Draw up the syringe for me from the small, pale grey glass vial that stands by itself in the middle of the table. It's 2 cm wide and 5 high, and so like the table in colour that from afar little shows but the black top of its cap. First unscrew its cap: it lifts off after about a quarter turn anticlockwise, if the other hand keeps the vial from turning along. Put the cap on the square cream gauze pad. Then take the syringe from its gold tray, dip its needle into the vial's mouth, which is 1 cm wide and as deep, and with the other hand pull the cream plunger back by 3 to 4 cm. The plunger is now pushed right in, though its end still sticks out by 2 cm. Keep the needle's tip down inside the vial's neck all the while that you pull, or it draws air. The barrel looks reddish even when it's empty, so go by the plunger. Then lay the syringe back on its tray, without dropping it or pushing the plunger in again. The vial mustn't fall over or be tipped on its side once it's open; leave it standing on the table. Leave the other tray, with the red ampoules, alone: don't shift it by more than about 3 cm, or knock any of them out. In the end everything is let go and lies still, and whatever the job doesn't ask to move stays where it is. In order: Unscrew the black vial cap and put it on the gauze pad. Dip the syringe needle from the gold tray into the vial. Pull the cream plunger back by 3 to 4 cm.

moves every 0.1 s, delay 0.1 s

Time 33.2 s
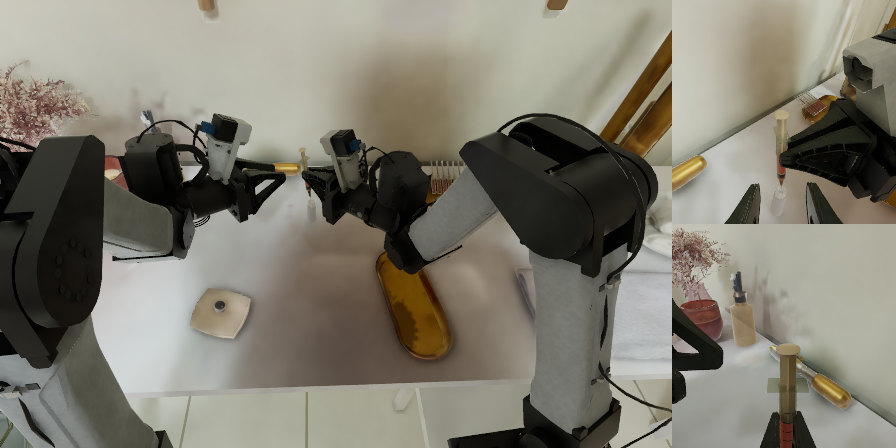C550 R484613375420510558559499581009 L480606363583511554556486418030

R501506500 L515491519
R501505500 L511495517499497500500
R501503499 L508501516498496499500
R501502499 L507503515497497499500
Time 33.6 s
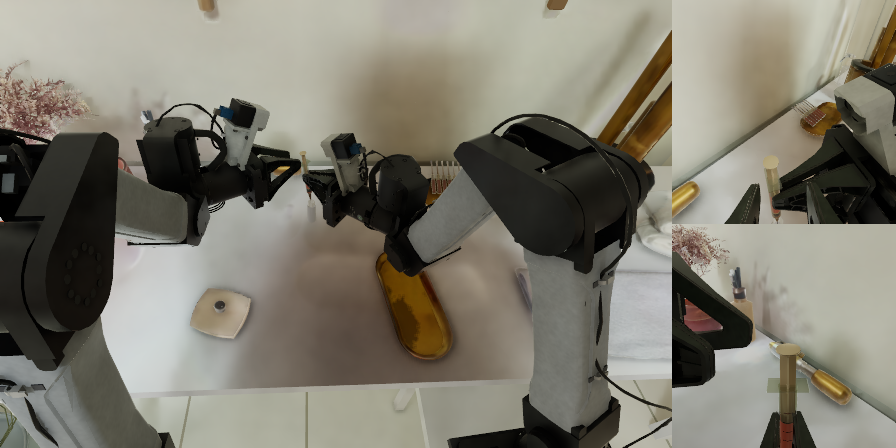C550 R485614375419510558559499581009 L486602366584510554555489417030

R500502499 L507505515497497499500
L504507514497497499500
R500502500 L504511512496497499500
L504512513496498499500
